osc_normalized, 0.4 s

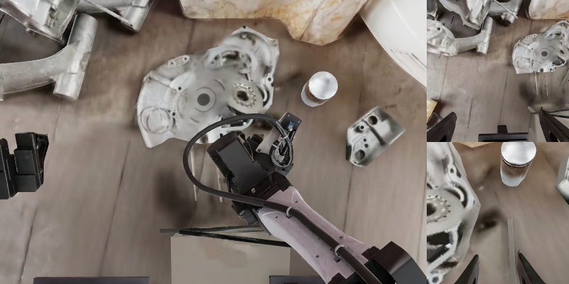R 319 -120 106, 56 -33 -76, -52 -85 -1, 40. L 276 265 413, 46 -3 -89, -1 -100 3, 92. Camera 208 15 876, 15 -2 -99, 0 -100 2

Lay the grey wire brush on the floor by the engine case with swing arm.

[-0.011, -0.058, -0.241, 0.009, -0.008, 0.014, -0.01, 0.000, 0.000, 0.000, 0.000, 0.000, 0.000, -1.00]
